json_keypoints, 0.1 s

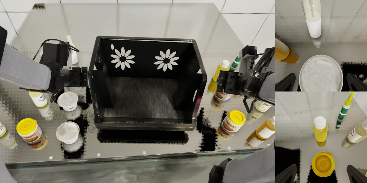R 329 -396 91, 73 -19 -65, -25 -97 0, 87. L 459 156 31, 75 -6 -66, -8 -100 0, 92. Camera -74 3 556, 63 -12 -76, -12 -99 5
{"right": {"points": [240.7, -372.4, 169.4, 342.1, -343.9, 91.0, 315.2, -447.2, 91.3]}, "left": {"points": [369.6, 163.7, 111.0, 454.4, 100.4, 31.3, 463.9, 212.0, 31.5]}}

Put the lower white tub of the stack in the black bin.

{"right": {"points": [240.7, -372.2, 169.5, 342.1, -344.0, 91.1, 315.4, -446.6, 91.5]}, "left": {"points": [374.4, 163.2, 115.4, 460.5, 99.6, 37.5, 470.1, 211.1, 37.4]}}
